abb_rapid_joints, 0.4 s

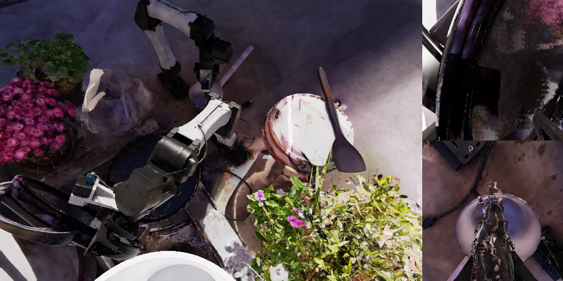R joints 113 75 68 -77 9 63, -64 -10 161, 10 16 -98, 76 -65 -3, 37. L joints 22 109 134 -52 28 51, 494 347 422, 91 -13 -40, -36 -75 -56, 95. Camera 332 528 943, -28 -35 -89, -79 61 0
T_ROB_R: MoveAbsJ [112.9,74.7,68.2,-77.2,9.2,63.0], vmax, fine, tool0;
T_ROB_R: g_MoveTo 37.1;
T_ROB_L: MoveAbsJ [22.3,109.1,133.7,-51.8,27.7,50.6], vmax, fine, tool0;
T_ROB_L: g_MoveTo 94.6;

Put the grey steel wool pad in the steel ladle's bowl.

T_ROB_R: MoveAbsJ [114.6,74.3,67.6,-80.9,7.4,64.4], vmax, fine, tool0;
T_ROB_R: g_MoveTo 31.6;
